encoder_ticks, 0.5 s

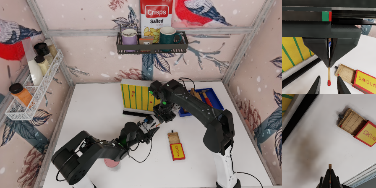R joints 38 122 117 -84 -4 93, 320 -44 148, -5 7 -100, -82 -57 0, 3. L joints -42 96 30 52 13 3, 299 -13 139, 56 -80 -24, -82 -57 0, 29. Camera -121 64 888, 65 0 -76, -2 -100 -1
2477,3440,3378,1087,2001,3105,3,1575,3135,2391,2635,2197,2085,29

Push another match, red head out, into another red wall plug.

2477,3440,3378,1087,2001,3105,0,1570,3138,2401,2620,2191,2082,30
